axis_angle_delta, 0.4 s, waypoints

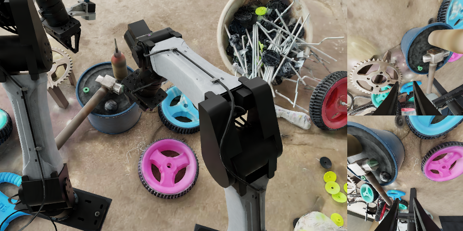R 287 122 249, -12 23 -96, -41 -89 -17, 30. L 405 364 259, -11 -17 -98, -39 -90 20, 29. Camera -4 3 857, 43 2 -90, 26 -96 10

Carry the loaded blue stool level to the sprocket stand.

right position: 1.1 0.3 1.7; rotation: 0.56 -0.83 0.00 3.6; gripper: 3.0
left position: 0.7 0.4 0.6; rotation: 0.27 -0.96 -0.01 2.5; gripper: 3.0
